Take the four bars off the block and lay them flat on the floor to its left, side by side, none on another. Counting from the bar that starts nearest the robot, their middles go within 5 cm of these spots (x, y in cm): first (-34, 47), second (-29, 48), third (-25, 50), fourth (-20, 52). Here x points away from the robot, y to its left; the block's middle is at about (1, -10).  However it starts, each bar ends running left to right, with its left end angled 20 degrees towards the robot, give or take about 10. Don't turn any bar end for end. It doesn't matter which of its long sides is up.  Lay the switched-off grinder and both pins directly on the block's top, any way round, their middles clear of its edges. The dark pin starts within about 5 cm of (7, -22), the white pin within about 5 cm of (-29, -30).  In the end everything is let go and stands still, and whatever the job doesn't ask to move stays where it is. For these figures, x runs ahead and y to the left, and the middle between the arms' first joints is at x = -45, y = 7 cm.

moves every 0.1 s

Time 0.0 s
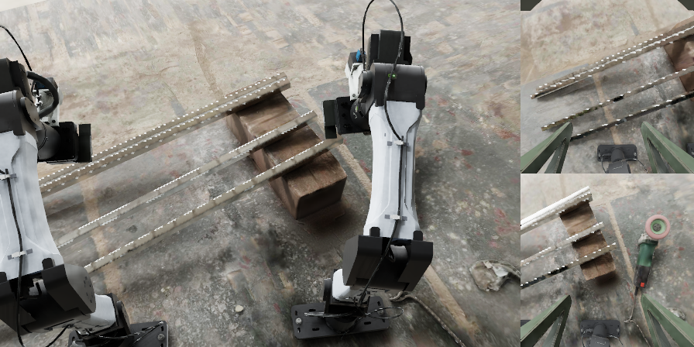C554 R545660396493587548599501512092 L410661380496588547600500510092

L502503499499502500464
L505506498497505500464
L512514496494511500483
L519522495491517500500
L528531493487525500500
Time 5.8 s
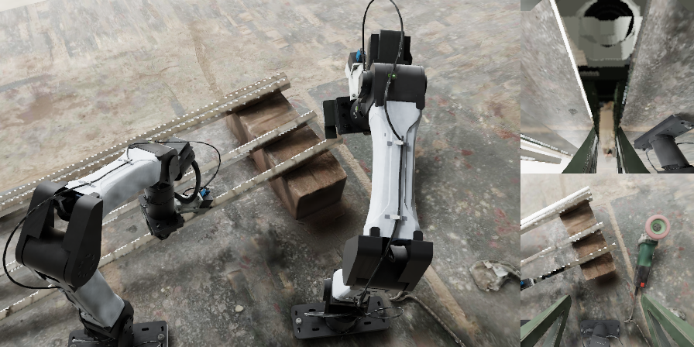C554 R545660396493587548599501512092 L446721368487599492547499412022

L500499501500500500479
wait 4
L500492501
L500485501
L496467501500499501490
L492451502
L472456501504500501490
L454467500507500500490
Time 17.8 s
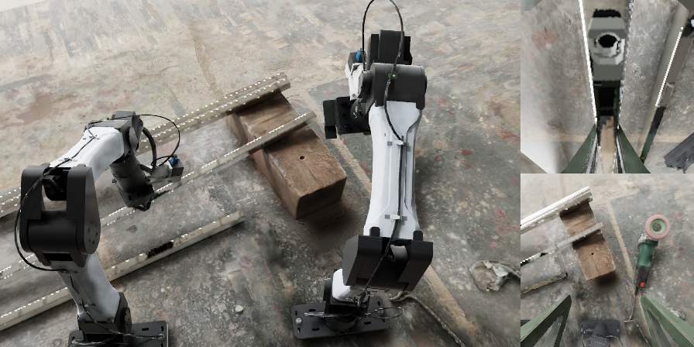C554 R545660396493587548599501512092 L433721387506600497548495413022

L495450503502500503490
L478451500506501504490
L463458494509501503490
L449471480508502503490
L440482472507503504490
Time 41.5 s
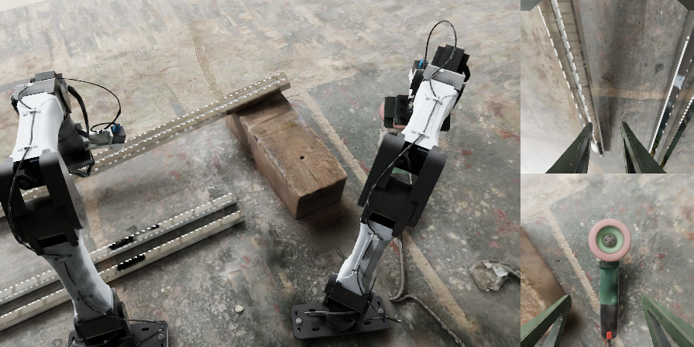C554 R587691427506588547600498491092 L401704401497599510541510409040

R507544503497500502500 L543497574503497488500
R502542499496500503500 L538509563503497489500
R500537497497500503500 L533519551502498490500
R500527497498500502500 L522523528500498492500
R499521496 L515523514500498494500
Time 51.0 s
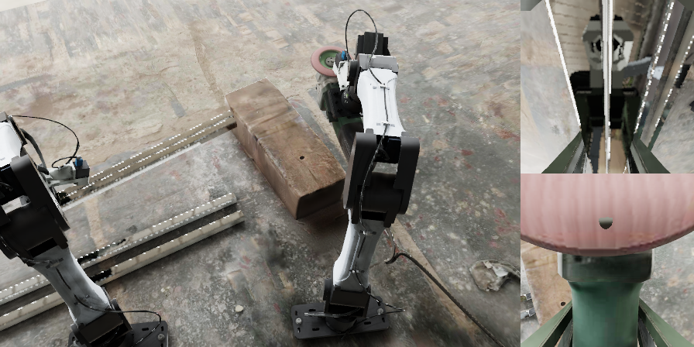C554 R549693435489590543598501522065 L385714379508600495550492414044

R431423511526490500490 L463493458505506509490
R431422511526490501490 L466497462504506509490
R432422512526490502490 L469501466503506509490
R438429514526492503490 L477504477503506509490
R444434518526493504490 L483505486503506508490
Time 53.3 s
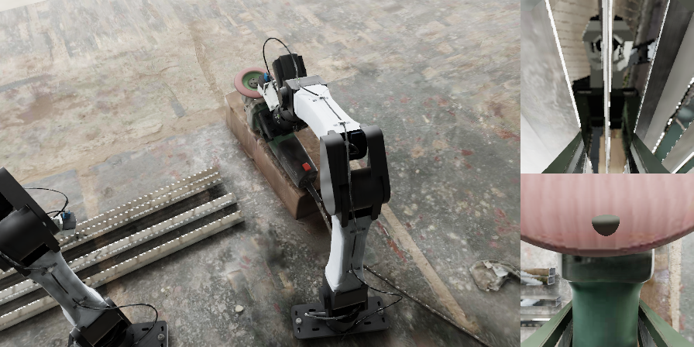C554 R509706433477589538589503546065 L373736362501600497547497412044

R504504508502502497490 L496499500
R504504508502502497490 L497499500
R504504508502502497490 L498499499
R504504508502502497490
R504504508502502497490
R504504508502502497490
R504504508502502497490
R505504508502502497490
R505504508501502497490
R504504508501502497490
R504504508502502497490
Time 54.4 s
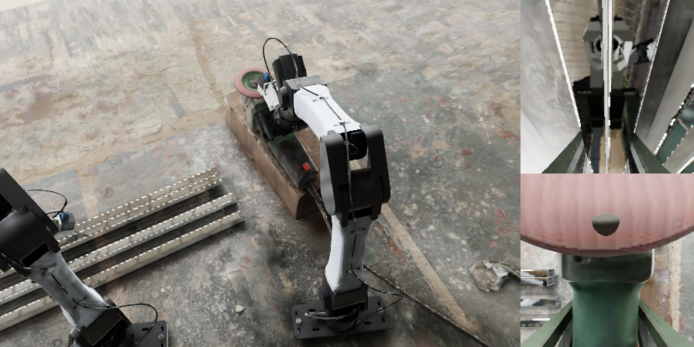C554 R509706433477589538589503546065 L372736362500600499546499411044

R504504508502502497490
R504504508501502497490
R504504508501502497528 L499499500499500501518
R504504508502502497528 L499499500499500501518
R504503508502502498523 L499499500499500501515
R505498506502502498500
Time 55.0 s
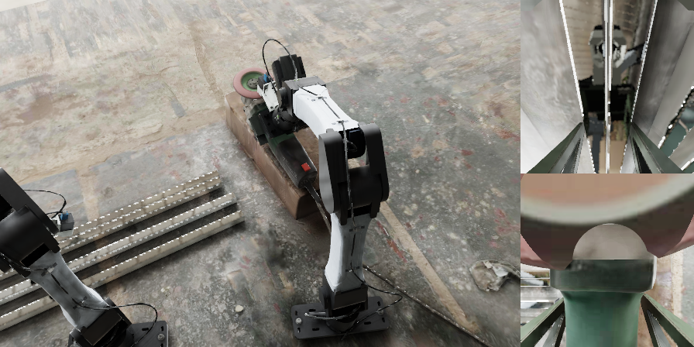C554 R508707433477590538589503546091 L371736362500600499547499412060

R504498505502502498500
R504498505502502498500
R504498505502502498500
R504497505502502498500
R504495505502502498500
R504483503505502498500 L499497500
R503470502507502499500 L499495501501500501500
R503446501508502500500 L498491502502500502500
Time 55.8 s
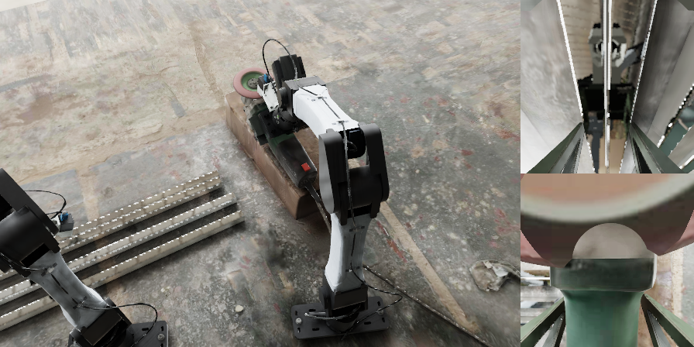C554 R509707432478590537589503546091 L371736362499600498547499412060

R504422501510502500500 L498487503503500503500
R511406511510508502500 L498484504503500503500
R520404516508515502500 L498482504504500503500
R533435522502524504500 L497479505504500503500
R543472527496532505500 L496474506505500504500
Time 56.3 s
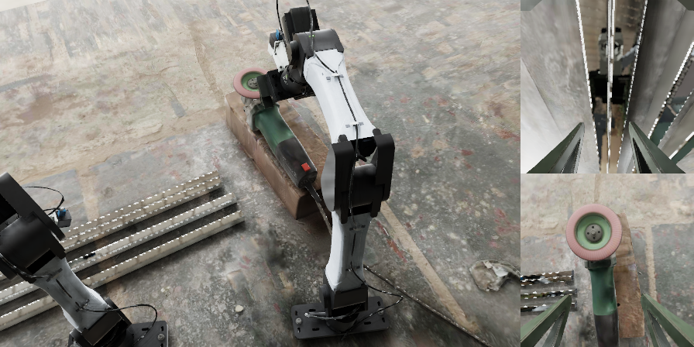C554 R512678434478588541593506538091 L370731362495600501547503412060

R549505525490536507500 L496470506505500504500
R548512524489538509500 L496468506504500504500
R547506522492538511500 L496466505503500502500
R546502522495539512500 L497465505
R540506519495538512500 L498464504
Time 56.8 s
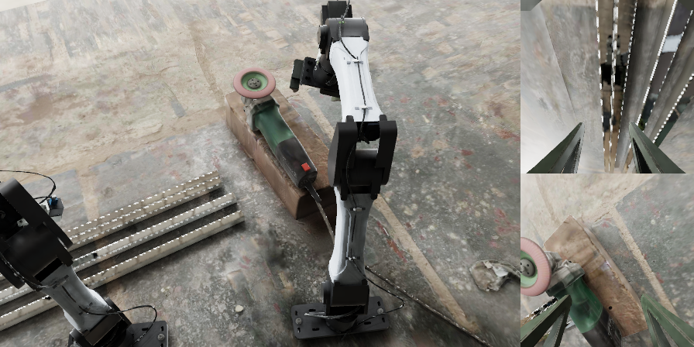C554 R534685444486593534597520484091 L370718363492600503547506412060

R535511517493538512500 L499464503503500502500
R526520513491538512500 L503468500503500502500
R521526510490538511500 L506472497
R511535505486537509500 L510480494
R505542502483537508500 L512485493
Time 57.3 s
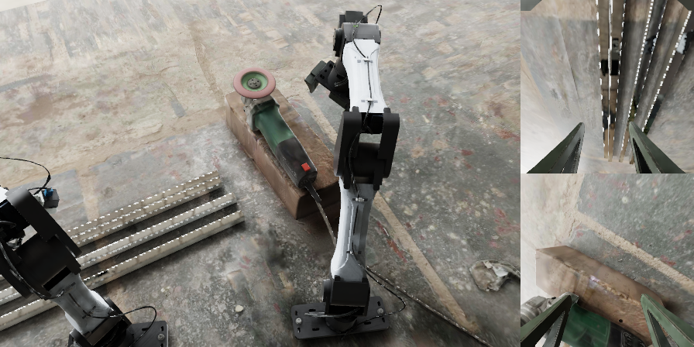C554 R542699447486596523575525439091 L372707361490599505547509412060

R500554500481535508500 L513491492
R499559500480533508500 L514497490
R500557499483525506500 L514502490
R502557499485517504500 L513504491499500497500
R504541500491510501500 L511504493
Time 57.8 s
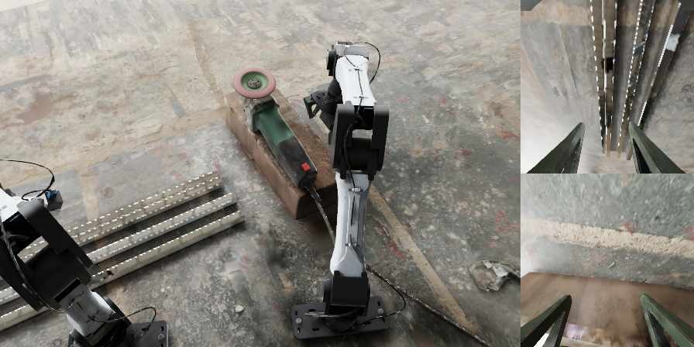C554 R541723446482598503550512414091 L375704358488599507546511412060

R506528500494505500500 L509504495
R506513500497503499500 L507504496
R506505501 L506505497
R506501502 L506505497
R505499502 L506504498
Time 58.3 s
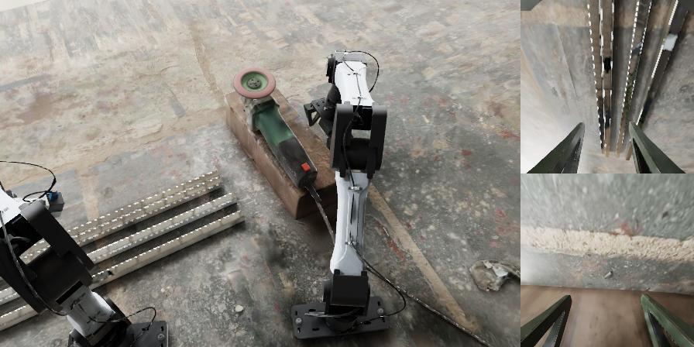C554 R541728445481598499547509412091 L376704357489599506546511412060

R505499502 L505504498
R505499502 L505504498
R505499502 L505504498
R506499502 L505504498
R505499502 L505504498
R505499502 L505503499
R503499502 L504501500
R503499502 L503501500
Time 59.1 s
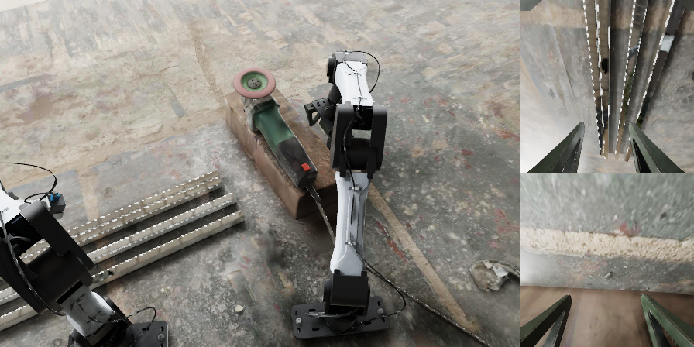C554 R542728445481598499546509412091 L377705357490599505547510412060

R503499502 L502500501
R503499502 L502500501
R503499502
R503499502
R503498502
R503498502
R502499502
R502499501
R502499501
R502499501
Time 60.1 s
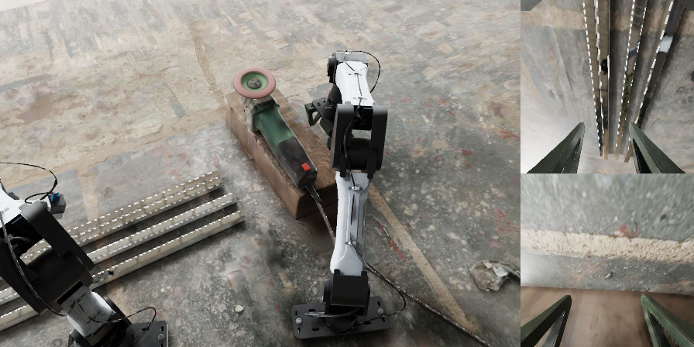C554 R542728446481598500546509412091 L377705357491599506547509412060

R502499501
R502499501
R502499501
R502499501
R502499501
R502502500499501498460
R502506499497501498460
R502512498494503497464
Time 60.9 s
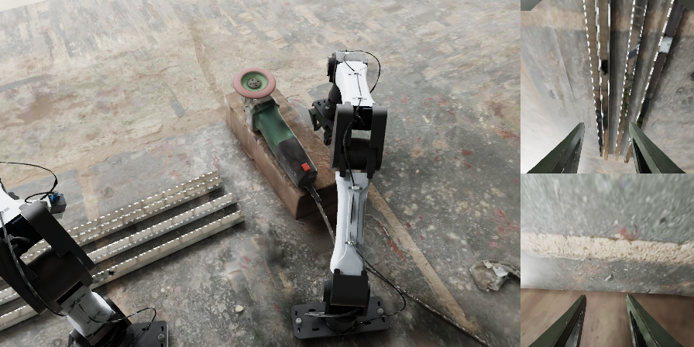C554 R542729446482598499546507411048 L377705357491599506547510412060

R502516497492504497481
R501513497493503497491
R500511499496502498500
R499508500
R499507500499501499500
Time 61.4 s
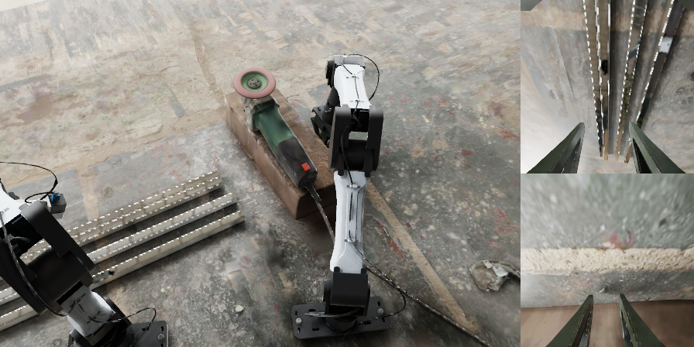C554 R543734445484598491542499409035 L377705357491599506547510412060

R499507499
R498510499
R498510499
R498510499
R498509496
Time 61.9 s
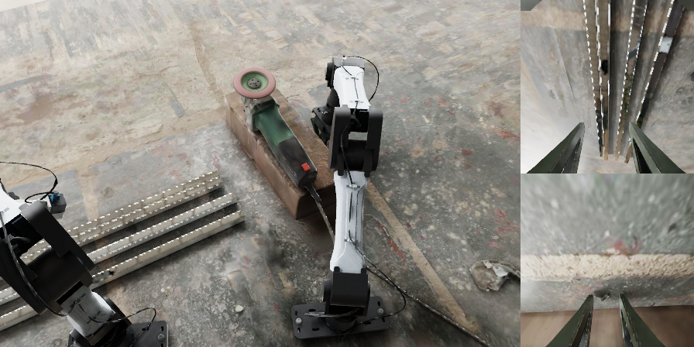C554 R544736446484598492541500409035 L377705357491599506547510412060

R498508494497499499500
R498507494497499499500
R499507494
R499507495
R499507495
R499507495
R499507496
R499507495
R499507495
R499507495
R499507495
R499507495
R499507496498499499466
R499507495498499499466
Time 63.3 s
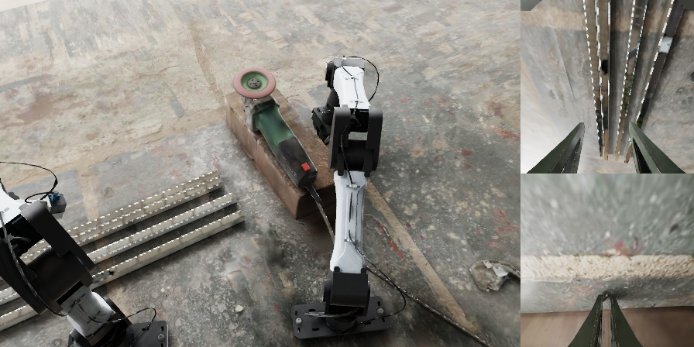C554 R544736446484598493541500409011 L377705357491599506547510412060

R499508494497499499489
R498508494497499499500
R498508494497499499500
R499508494497499499500
R499508494497500499498
R499508494497500499498
R499508494497499499498
R499508494497499499498
R499508494497499499498
R499508494497499499498
R499508494497499499498
R498508494497499499498
R499507494
R499507494
R499507494
R499501495499499499498
R499495497500499499498
R499477500505500500498
R499458503509500500498
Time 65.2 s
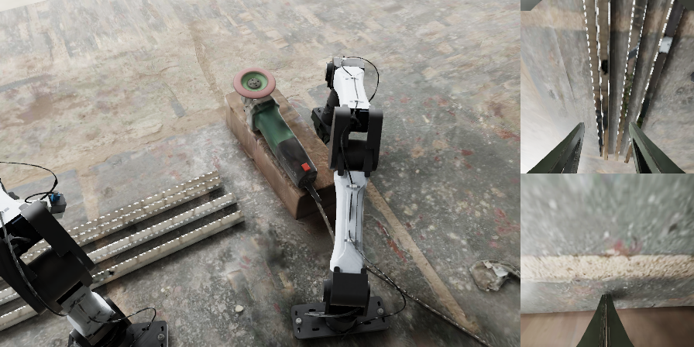C554 R544736446484598493541500409003 L377705357491599506547510412060

R499435502514500501498
R499413503519501502498
R496402500521501503498
R493403496521501504498
R477427480512500508499
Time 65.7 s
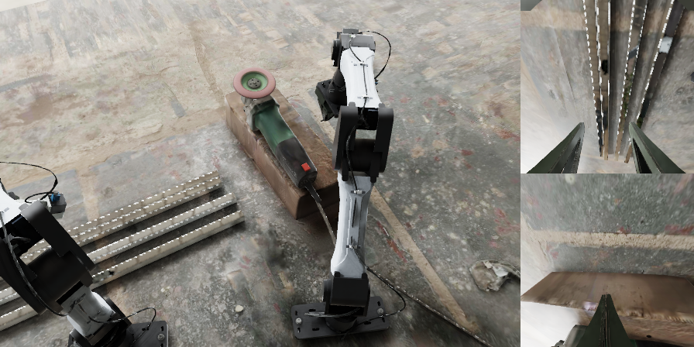C554 R543709446484598513541519411003 L377705357491599506547510412060

R461448467504498512499
R454475463496497513499
R448490465492496513499
R462502476492496509499
R477508485493497506499
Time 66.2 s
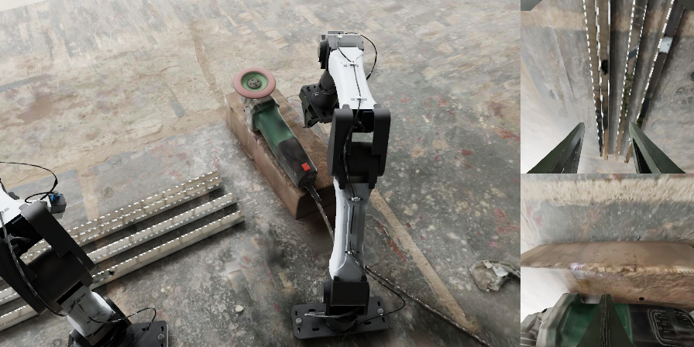C554 R531705436475597504542515410003 L377705357491599506547510412060

R489508492496498504499
R492513494496499503499
R492515494496499503499
R492513496498499503499
R492507498500499503499
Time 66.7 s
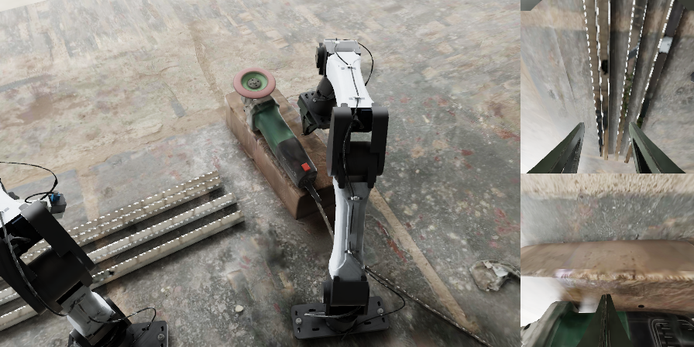C554 R530711434474597500542511410002 L377705357491599506547510412060

R492502497500499503499
R492499497500499503499
R492498498500499503499
R492498498500499503499
R492497498501499503499
R492497498501499503499
R492498498500499503499
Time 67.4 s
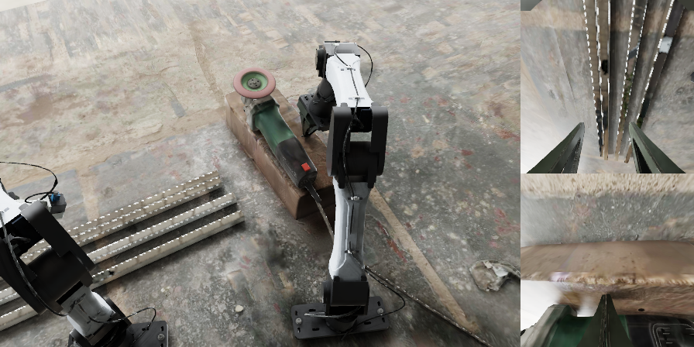C554 R530712433474596499542511410002 L377705357491599506547510412060

R492497498501499503499
R492496499501499503499
R492496499501499503499
R492496498501499503499
R492496498501499503499
R492496498501499503499
R492496498500499503499
R494481498505499504525
R496465499510499504525
R501445494514496503515
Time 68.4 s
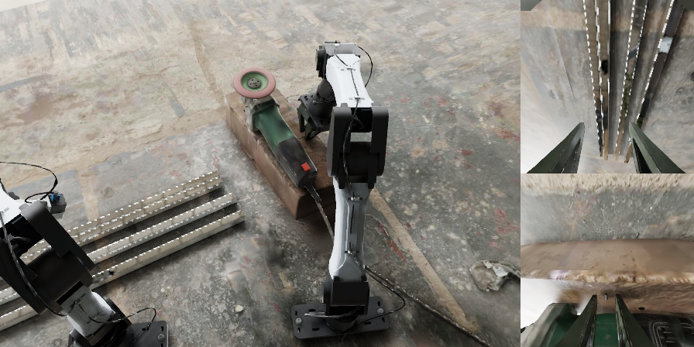C554 R529710433472596500542512410025 L377705357491599506547510412060

R507427490519492502500
R519436477516481498500
R532453467513471495500
R539471462511464491500
R541482457510460488500
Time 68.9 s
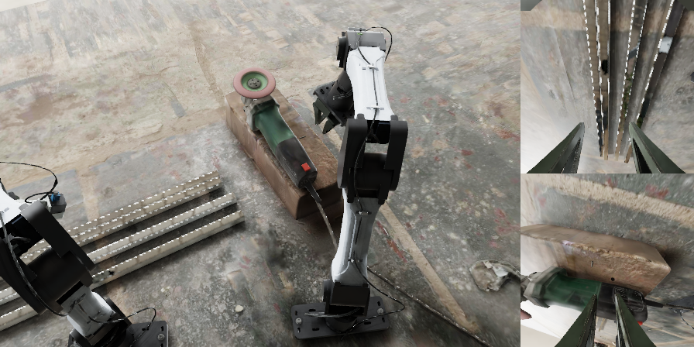C554 R538694422474596505562521424025 L377705357491599506547510412060

R542486454509457485500
R543486453508456484500
R544486452507456483500
R545487452506456483500
R546488451505456483500
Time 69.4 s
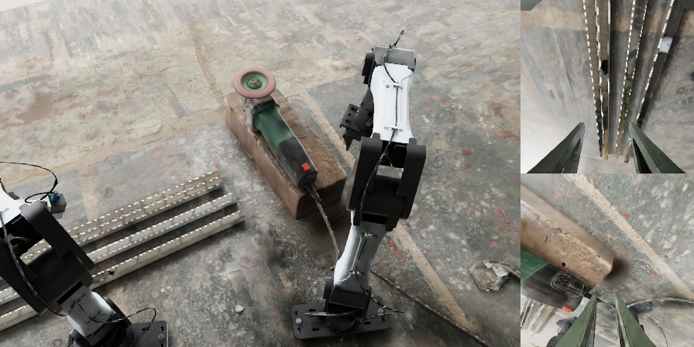C554 R555692404490599502592510463025 L377705357491599506547510412060

R546488450504455484500
R546494449504454486500
R546500449505453487500
R540522455504456490500
R533541459502459494500
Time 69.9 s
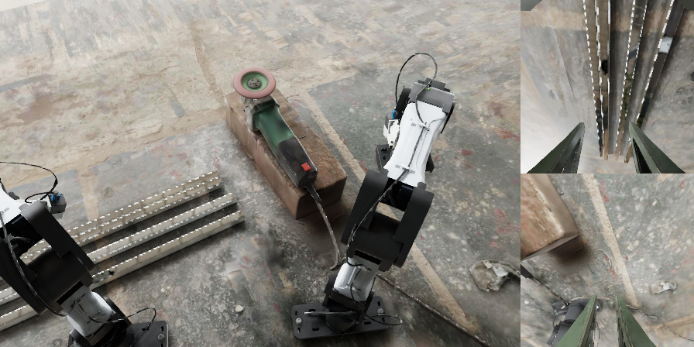C554 R574697384504600506600496508025 L377705357491599506547510412060

R518560472497468499500
R506569483495477502500
R499563491495485503500
R496557493494491505500
R497539494496495504500
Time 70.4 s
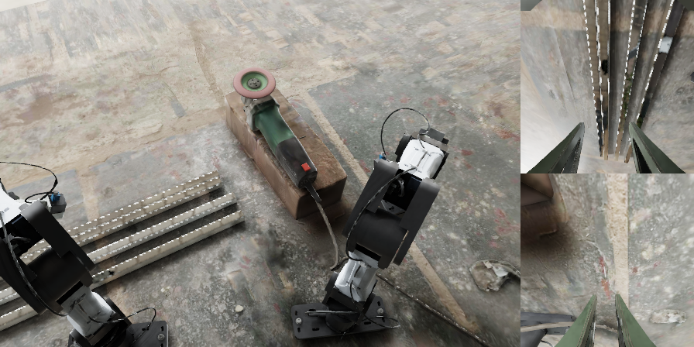C554 R577724379501600500595499530025 L377705357491599506547510412060

R498525495498497503500
R498511497
R499504499
hold
hold
hold
